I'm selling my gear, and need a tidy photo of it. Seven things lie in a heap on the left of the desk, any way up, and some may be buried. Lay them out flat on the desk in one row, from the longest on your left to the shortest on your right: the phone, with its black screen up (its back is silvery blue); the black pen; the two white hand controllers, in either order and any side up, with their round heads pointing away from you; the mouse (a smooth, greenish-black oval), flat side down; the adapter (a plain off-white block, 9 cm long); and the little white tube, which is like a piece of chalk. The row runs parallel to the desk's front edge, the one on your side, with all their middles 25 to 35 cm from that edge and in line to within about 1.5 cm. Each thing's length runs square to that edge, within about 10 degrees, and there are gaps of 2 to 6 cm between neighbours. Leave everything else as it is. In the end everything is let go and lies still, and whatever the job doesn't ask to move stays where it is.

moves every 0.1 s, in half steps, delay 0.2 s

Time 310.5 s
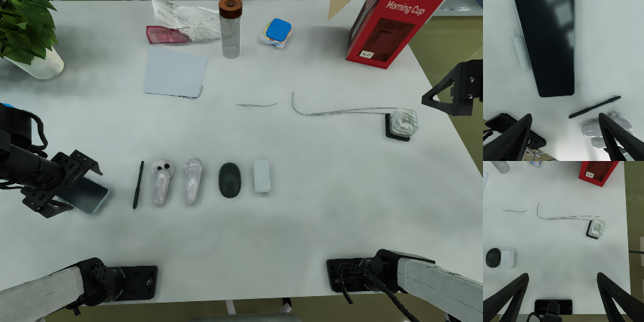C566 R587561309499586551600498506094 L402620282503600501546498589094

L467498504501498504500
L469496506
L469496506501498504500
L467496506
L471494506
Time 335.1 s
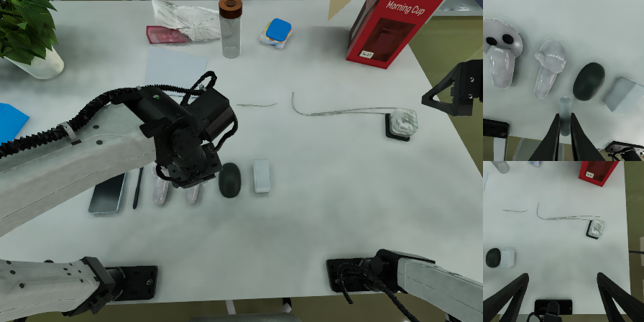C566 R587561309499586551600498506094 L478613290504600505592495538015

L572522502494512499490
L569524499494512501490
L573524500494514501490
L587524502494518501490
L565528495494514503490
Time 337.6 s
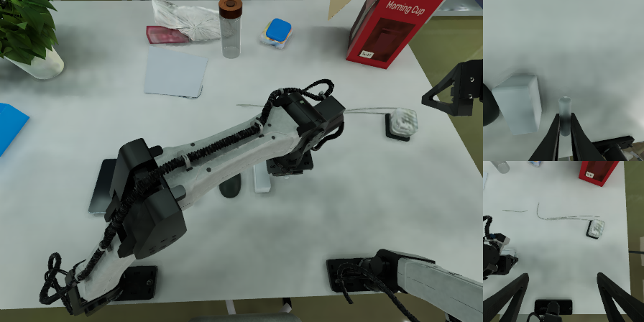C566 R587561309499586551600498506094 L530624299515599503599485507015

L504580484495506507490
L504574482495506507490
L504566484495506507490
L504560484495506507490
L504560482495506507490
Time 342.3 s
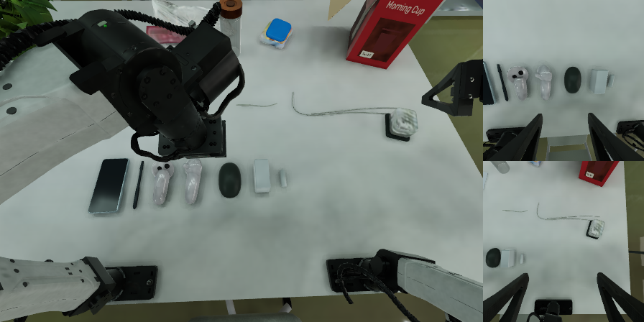C566 R587561309499586551600498506094 L478590297506598519600493505064

L389456501517498508500
L405458501517498508500
L406458495517498508507
L404458493515500510507
L390458493515498510500
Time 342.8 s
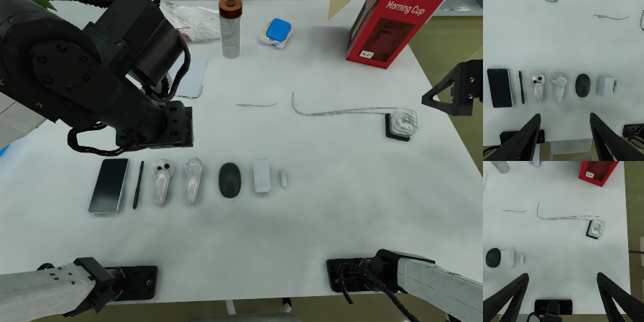C566 R587561309499586551600498506094 L464583300507596528600492505072

L406462491513498510500
L409464486513500510506
L407466485511500510506
L395462486511498510500
L416466482509500507500
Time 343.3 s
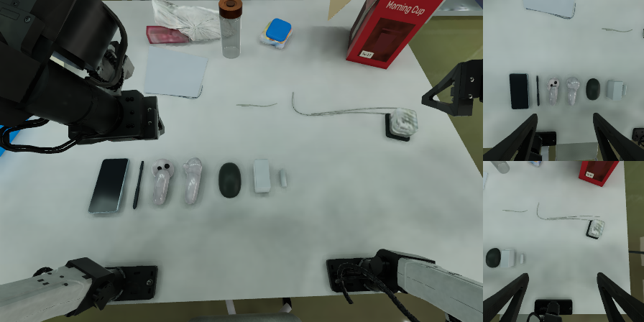C566 R587561309499586551600498506094 L448578301503594534600494507081

L424464480509504505506
L424460480511504506506
L410454482514502504500
L430454480514504504500
L436450481516506502506
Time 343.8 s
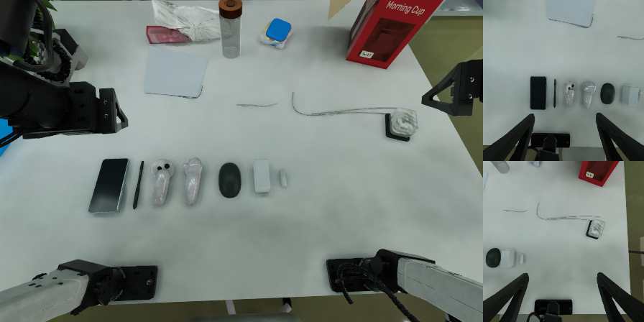C566 R587561309499586551600498506094 L432574302498593536600498509086

L442448484516506502506
L437446485518504502500
L448448485518504502500
L462454485516506502500
L472456484514506500500
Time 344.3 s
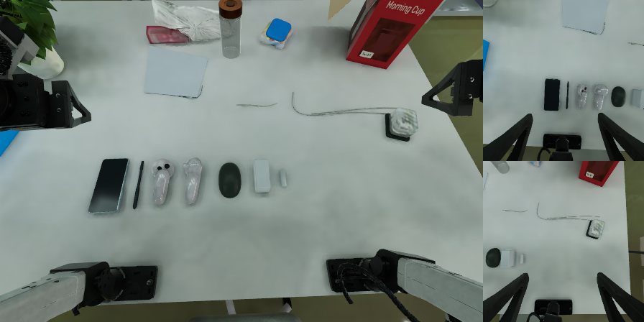C566 R587561309499586551600498506094 L417570302496592540599499510092

L476458485514504500500
L482462485512504500500
L484466486510502501500
L486468486510502501500
L484468488510500501500
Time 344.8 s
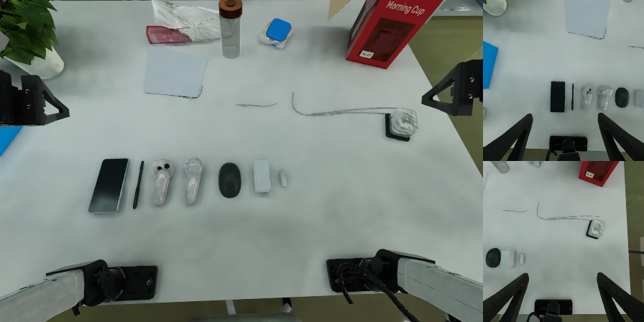C566 R587561309499586551600498506094 L412567301497590543600499508092

L482472487510500501500
L487474488508500499500
L493476489508500499500
L499476492508500499500
L499478492508500499500
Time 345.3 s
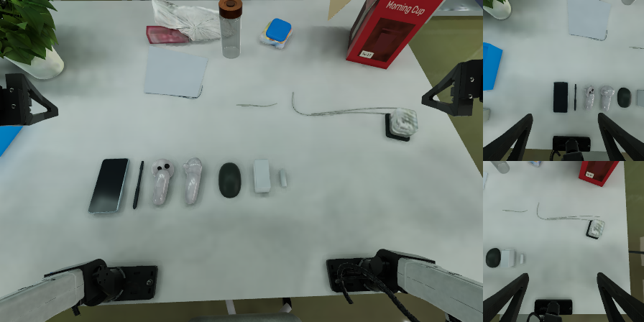C566 R587561309499586551600498506094 L409566301497590544600500508092

L499478492508498499500
L499478492508498499500
L499480492506498501500
L501484492
L501488492
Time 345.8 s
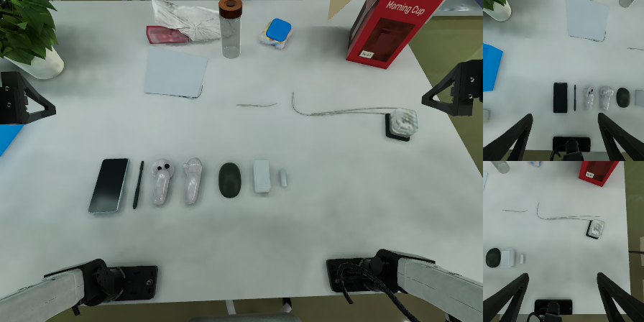C566 R587561309499586551600498506094 L409565301497589546600499508092

L501492492
L501496494
hold
hold
hold
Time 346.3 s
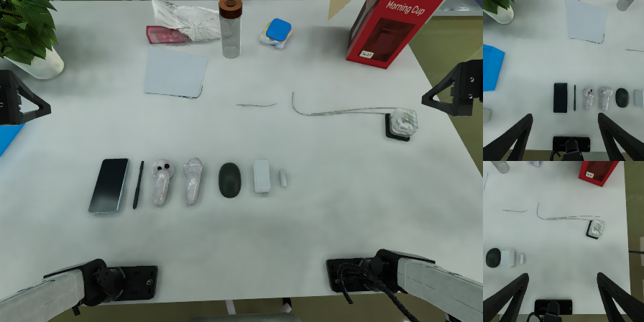C566 R587561309499586551600498506094 L409563300497588547600499508092

hold
hold
hold
hold
hold
